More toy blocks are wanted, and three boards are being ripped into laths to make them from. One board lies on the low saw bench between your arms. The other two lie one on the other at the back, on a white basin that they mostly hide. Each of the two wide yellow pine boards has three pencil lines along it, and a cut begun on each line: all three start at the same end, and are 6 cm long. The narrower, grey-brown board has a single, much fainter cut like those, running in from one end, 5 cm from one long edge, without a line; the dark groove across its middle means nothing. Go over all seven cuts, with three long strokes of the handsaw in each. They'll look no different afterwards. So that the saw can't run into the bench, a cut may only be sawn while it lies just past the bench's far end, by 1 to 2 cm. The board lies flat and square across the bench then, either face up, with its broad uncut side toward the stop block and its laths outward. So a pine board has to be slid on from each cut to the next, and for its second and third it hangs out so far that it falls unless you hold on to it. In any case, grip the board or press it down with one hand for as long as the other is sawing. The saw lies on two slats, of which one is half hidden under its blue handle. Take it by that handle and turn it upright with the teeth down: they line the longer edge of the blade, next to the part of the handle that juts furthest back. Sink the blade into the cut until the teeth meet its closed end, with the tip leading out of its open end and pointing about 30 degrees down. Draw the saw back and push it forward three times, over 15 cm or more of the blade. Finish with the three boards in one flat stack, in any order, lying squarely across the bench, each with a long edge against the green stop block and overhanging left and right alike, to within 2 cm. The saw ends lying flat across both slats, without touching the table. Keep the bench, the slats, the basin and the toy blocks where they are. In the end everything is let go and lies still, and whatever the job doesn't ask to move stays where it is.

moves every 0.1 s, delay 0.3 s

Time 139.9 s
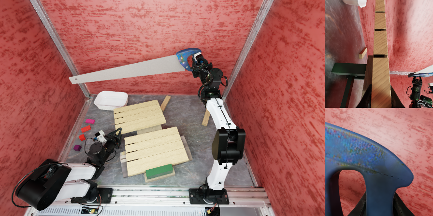C550 R544602424470471591588456515028 L439683359533504594499400505019

R492509499506500475490 L508473494515505497490
R493508500505500477490 L508488494509506500490
R494507500504500480490 L508502493503506503490
R497505501502500486490 L508501493503506503490
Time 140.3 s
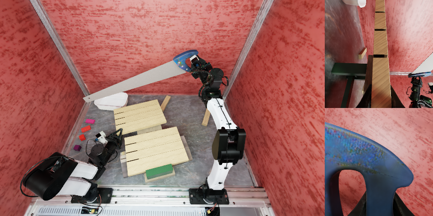C550 R542603423464472589577437512028 L439684359532502595498400503019

R498502501502500491490 L508500493502506503490
R499499501501500494490 L508500494502506502490
R499498501501500496490 L508500494502506502490
R500497501 L508500494502506502490
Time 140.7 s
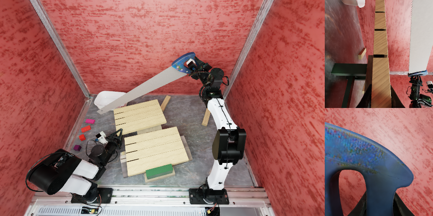C550 R540605423459475588566425509028 L439684359532501595499400501019

R500497501 L508500494502506502490
R500497501 L508499494502505502490
L508499495501505502490
R500504502 L508499496501505502490
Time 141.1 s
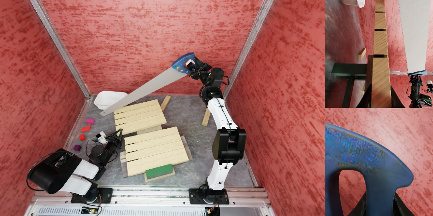C550 R540604423459476588563423509028 L439684359532501595499400501019

R500505502 L508499497501505502490
R500505502 L508499497501505502490
R500504502 L507499497501504502490
R500504502 L507499498501504501490
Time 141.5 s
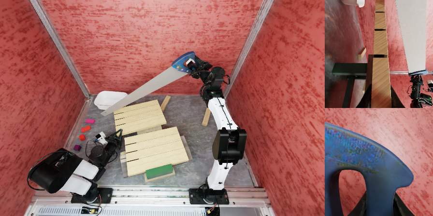C550 R540603423458475587562422508028 L439684358533500594499400501019

R500504502 L505499498501503501490
R500504502 L504500499
R500504502
R500503502
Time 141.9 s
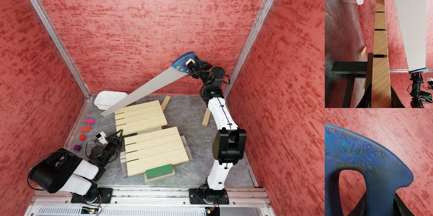C550 R540603423458476587562422508028 L440684358535500594500400500019

R500503502 L498500501
R500503502 L497500502
R500503502 L497500502
R500503502 L497500501
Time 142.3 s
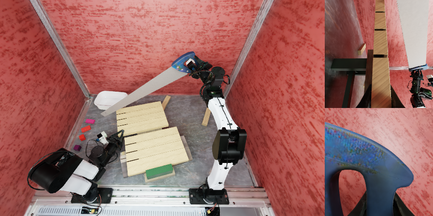C550 R540603423458476587562422508028 L442684357538500593500400500019

R500502501 L497499501
L497499501
L497500501
L498499501
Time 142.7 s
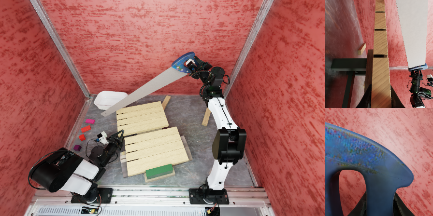C550 R540604423458476588562422509028 L442684357538500593500400500019

R499500502501499499490 L499500500500499500490
R498499504502499497490 L501501499499500500490
R499499505503499495490
R500496504504500494490 L501500499
R499492500505500494490
R498489497505500494490
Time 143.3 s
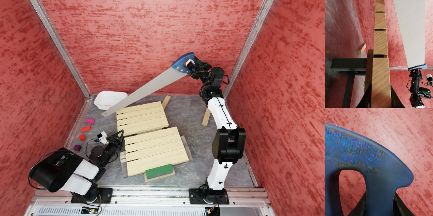C550 R540605424458477588562422509028 L442684357538500593500400500019

R493491494506501494490
R488495491507502494490
R479501486507502495490
R473505480507503495490
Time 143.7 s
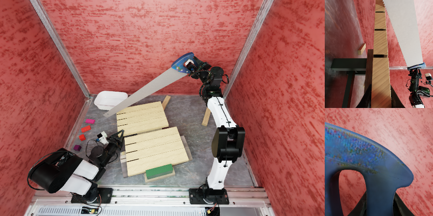C550 R540605425457477587560421509028 L442684357538500592500400500019

R468505474507503495490
R466499469509502494490
R466495467511502494490
R467495467512502494490
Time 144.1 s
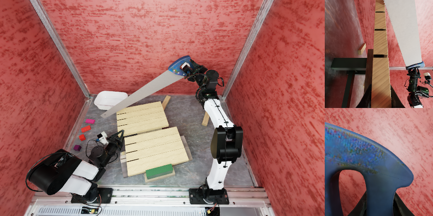C550 R534611424459478588562422509028 L442684357538500593500400501019

R467498469511502495490
R468501471510501495490
R470503474508501494490
R473504477507501493490
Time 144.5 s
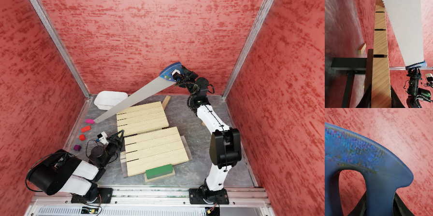C550 R523616418458477588561422508028 L442684357538501593499400501019

R478503485506501492490
R483502492505500492490
R490495497504500496490
R493495501503500497490
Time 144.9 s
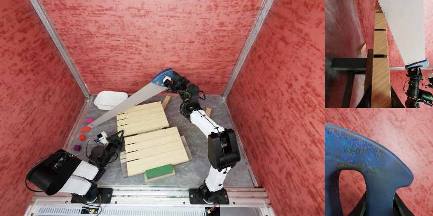C550 R512622413457477587559420508028 L442684357538500593500400500019

R494495501503500497490
R495494501503500497490
R496494500503500497490
R496494500503500497490
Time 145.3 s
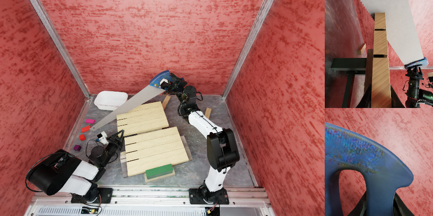C550 R509623412457478587557418507028 L442684357538500593501400500019

R496494500503500497490
R496494499504500497490
R497495499503500498490
R498496499503500498490
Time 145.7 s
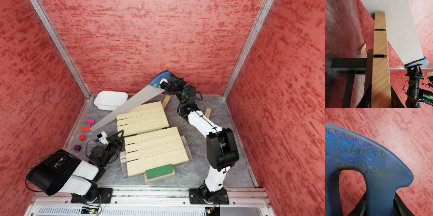C550 R509623412457478587557418508028 L442684357538500593501400500019

R499497500
R500498500
hold
hold
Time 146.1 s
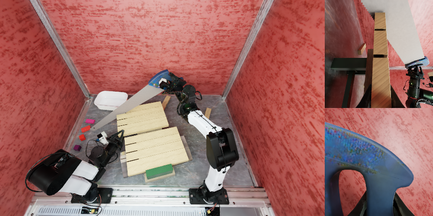C550 R508623412456477587556417507028 L442684357538500593500400500019

hold
hold
hold
hold
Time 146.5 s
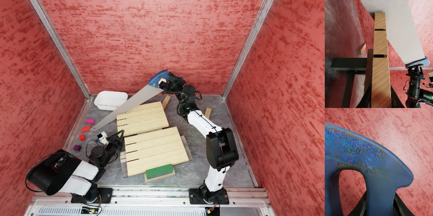C550 R508622412455477586555417506028 L442684357538500593500400501019

hold
R508500504497498499490
R515499507495495497490
R541487515493494498490
R565479522490495498490
R582473525490497499490
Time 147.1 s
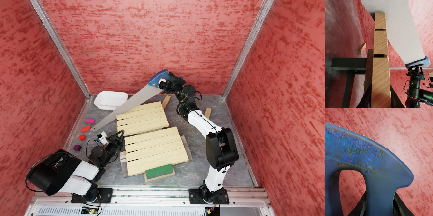C550 R508621412454476586555417506028 L442684357538500593500400501019

R587472525490498500490
R571479519492500501490
R556485515494502500490
R523499504497504500490
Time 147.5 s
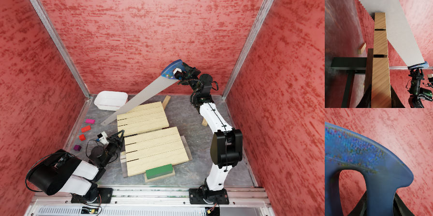C550 R529608419454476585554416506028 L442684357538501592500400501019

R498506496501506500490
R467521486502507500490
R445530478504508500490
R427531470506507499490
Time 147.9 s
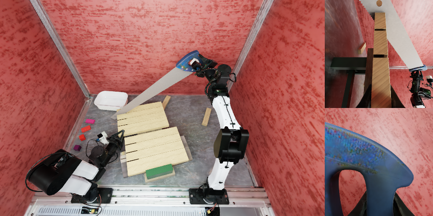C550 R545601423455476586556417506028 L442684357539500592500400500019

R422527467507505498490
R439522473505503497490
R456519481502501497490
R490508493498498498490
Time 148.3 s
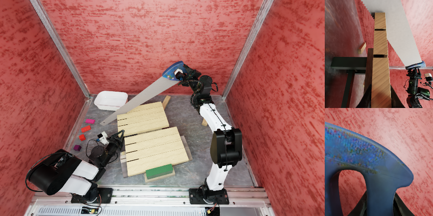C550 R523616418456478587557418508028 L442684357539501592499400501019

R513505503494496498490
R544494513491496499490
R566482520489495499490
R582471523490496499490
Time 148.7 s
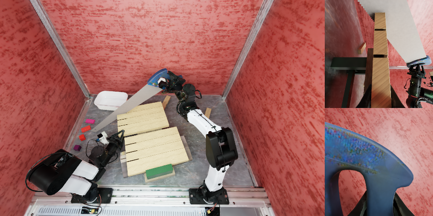C550 R507620413454475585554416505028 L442684357539500592500400500019

R588468523490498499490 L498501500
R572475518493500500490 L498501500
R556484514494502500490 L498501500
R521500504497504500490 L498501500
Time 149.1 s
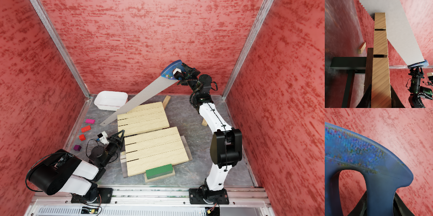C550 R529609419454476586555417506028 L443684357539500592501400500019

R498509497500505500490 L498501500
R466523487502506500490 L498500500
R445531478504508500490 L498500500
R426532471505506499490
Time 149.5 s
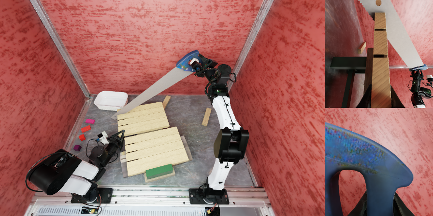C550 R545601423456476586555417506028 L443684357539500592500400500019

R421527467507505498490
R439521473505502498490
R456519480502501498490
R490508492498498498490
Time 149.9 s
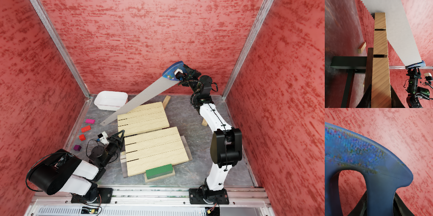C550 R523616418456478587557418508028 L443684357539501592499400501019

R512504502494496498490
R543492512491495499490
R566481519489495499490
R583470522490496499490
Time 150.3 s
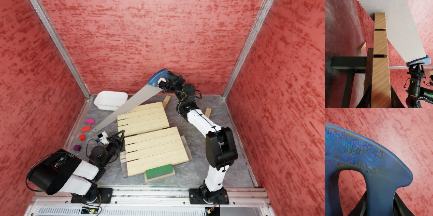C550 R507621413454475585554416505028 L443684357539500592500400501019

R589466522491498500490
R573472517494500500490
R557481513495502500490
R521499504497504500490
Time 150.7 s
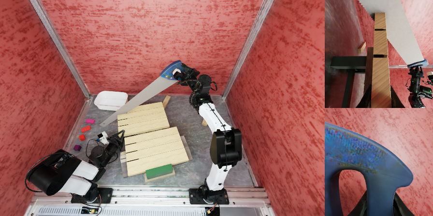C550 R529610419454477586555417507028 L443684357540500592501400500019

R498508497500506500490
R467523487502506500490
R445531479504508500490
R426532471505506499490
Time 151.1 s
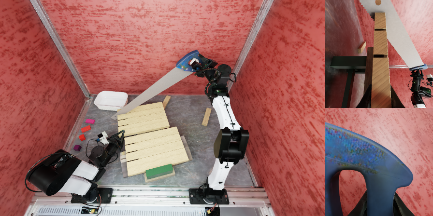C550 R545601423455476586555417505028 L443684357540500592500400500019

R421528467507505498490
R439522473505503498490
R457519480502501498490
R490508492498498498490
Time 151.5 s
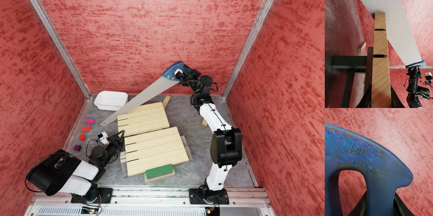C550 R523616418456478587556418508028 L443684357540501592499400501019

R513504502493496499490
R545491512490495500490
R568479519489493500490
R591468524489494502490
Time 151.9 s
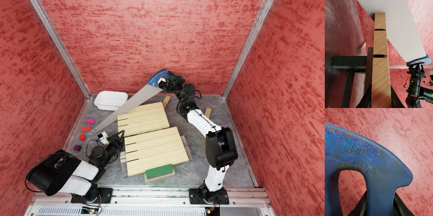C550 R507621413454475585554416505028 L443684357539501592500400501019

R601466525489494504490
R603478526490495507490
R601490526491497509490
R583503521491498510490
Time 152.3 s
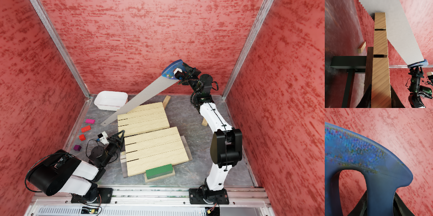C550 R531609420454476586555417506028 L443684356540500592501400500019

R566508517492499510490
R537505508494499508490
R516497501497499507490
R503493497498498505490
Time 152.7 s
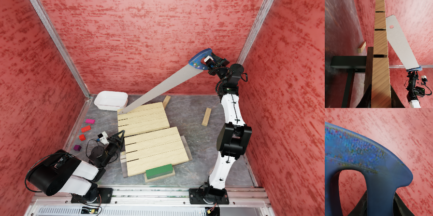C550 R565602428458474587561421506028 L443684356540500592500400500019

R500492496499498505490
R500495497498498505490
R501499499496499505490
R501501500495499505490
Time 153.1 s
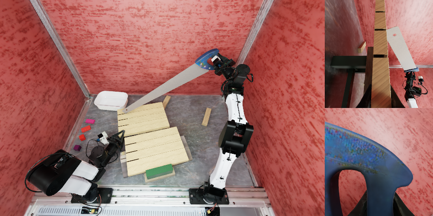C550 R571602430458474587562422506028 L443684356540500592500400500019

R502502500495499505490
R502502500495499505490
R502502500495500505490
R502502500495500505490
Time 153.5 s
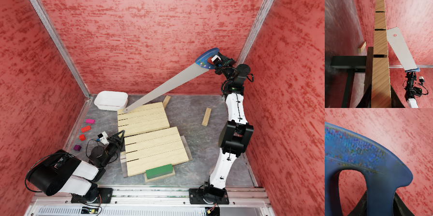C550 R571601429458472586562422505028 L443684356540500592500400500019

R502502500496500504490
R501500499497500503490
R501497498
R501496498
R500495498
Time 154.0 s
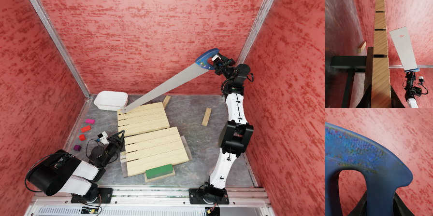C550 R571602430458474587565424509028 L443684356540500592500400500019

R500494497
R500494497
R500494497
R499494497
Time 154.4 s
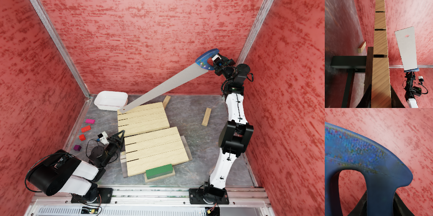C550 R572603430458476588566425511028 L443684356540500592500400500019

R499494497
R496494496503501499490 L500484501506500497490
R492493495503502499490 L501467501512501493490
R480493493504502498490 L501467505512501493490
R470497492505503498490 L501467508512501493490
R458503492504502497490 L499466516512501494490
R453506493504501497490 L498466523512501494490
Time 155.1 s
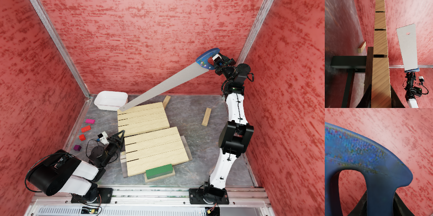C550 R572601429460474588566425508028 L443684356540500592500400500019

R455509494503501497490 L496465528513500495490
R459509494503503497490 L495464530514500495490
R462509494503503497490 L497463524514500495490
R461508493504503497490 L497462518515500495490
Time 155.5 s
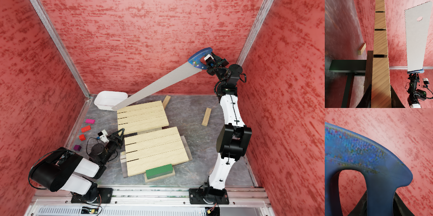C550 R559600426460472587566425506028 L442684361539501592500400501019

R468508494503501497490 L501462509515501496490
R474508495502500497490 L503462505515503496490
R486504496503500497490 L503482503508503499490
R493503497503500497490 L503501502502503502490
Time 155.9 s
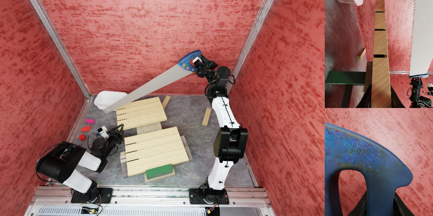C550 R546603424461474588566425507028 L439684367536501593499400502019

R496502497503500497490 L503501502502502502490
R496503497503500498490 L503499501502502502490
R495503497503499498490 L503499501501502501490
R496503497503499498490 L503499501
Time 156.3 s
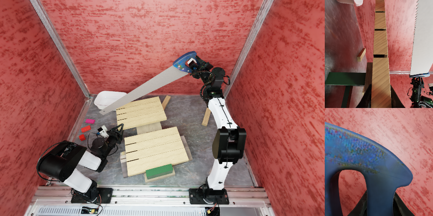C550 R542603424460474588565425507028 L439684368536501593499400501019

R496500498503499498490 L503499501501502501490
R497498498503499498490 L503499501501502501490
R497496498503499499490 L503499501
R497498498 L503499501
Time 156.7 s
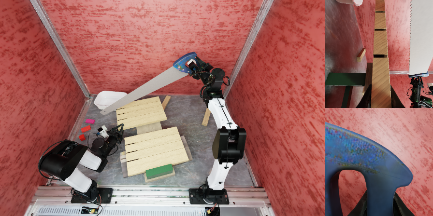C550 R542605424461474588565424507028 L439685368536500593499400501019

R498500499 L503499501
R497502500 L503499501
R498502500 L503499500
R498501500 L502499499
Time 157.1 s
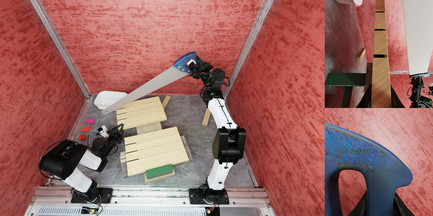C550 R542604423461472588564423504028 L439685368537500593499400501019

R498502500 L502499499
hold
hold
hold
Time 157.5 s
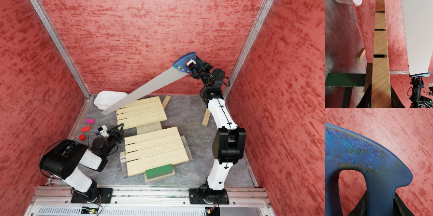C550 R542604423460472587564423504028 L439684369537500593499400501019

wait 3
R496501506499499497490
R492501512499497495490
R493499513500498494490
R495499514502499493490 L501499499
R498508514501500494490
R499515515499501494490
R494520513498502496490
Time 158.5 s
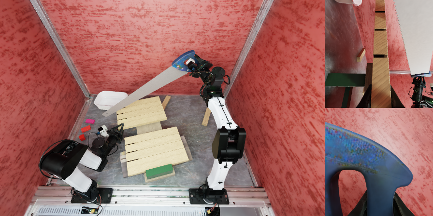C550 R540600423457471586561421504028 L439684369537500593500400500019

R489520509499502497490
R481524502500503498490
R476528497500503499490
R474526490501504498490
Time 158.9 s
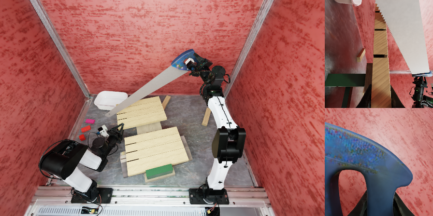C550 R538599422456470584558419502028 L439684369537500593500400500019

R473516484504504497490
R473510480506504497490
R474507480507504498490
R473506480507503500490
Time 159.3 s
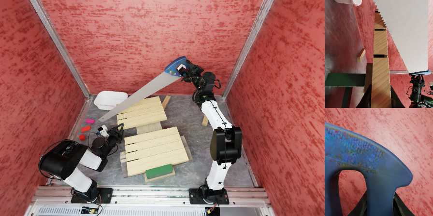C550 R529610421456474586560420506028 L439684369537500593500400500019

R472505480506502501490
R473506483505501500490
R474507485504500499490
R478505493503499498490
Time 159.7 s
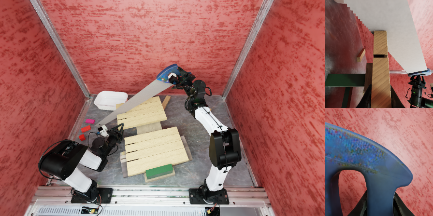C550 R518617415457474586557418504028 L439684369537500593500400500019

R481505499502498498490
R487503504501498499490
R490504508
R491504509
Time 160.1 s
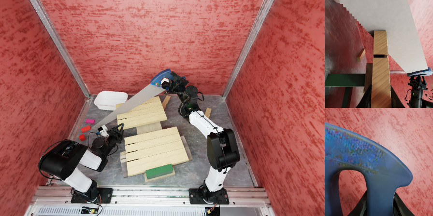C550 R511621412458474587556417503028 L439684369537500593500400500019

R492504508
R492504508
R493503508
R493503508
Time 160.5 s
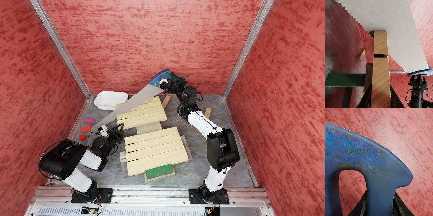C550 R509621411457474587556417503028 L439684369537500593500400500019

R493503508
R495503506
R498501504
hold
R501498501
